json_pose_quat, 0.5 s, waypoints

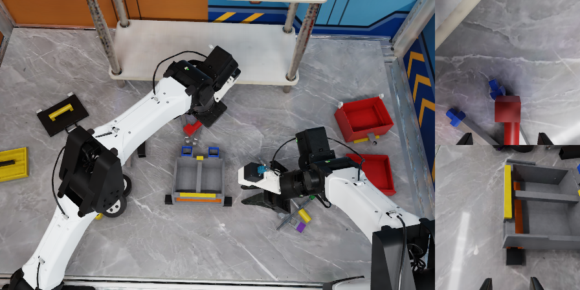R 230 -118 78, -1 80 -60, 100 -1 -2, 31. L 452 -16 64, 35 -6 -94, -64 -74 -19, 52. Camera -43 -40 890, 43 -1 -90, 2 -100 2
{"right": {"position": [0.230, -0.118, 0.078], "rotation": [0.321, -0.637, -0.628, -0.311], "gripper": 0.031}, "left": {"position": [0.452, -0.016, 0.064], "rotation": [0.037, -0.916, 0.359, -0.176], "gripper": 0.052}}

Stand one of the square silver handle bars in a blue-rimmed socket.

{"right": {"gripper": 0.032}, "left": {"position": [0.455, -0.019, 0.054], "rotation": [0.035, -0.916, 0.360, -0.173], "gripper": 0.053}}
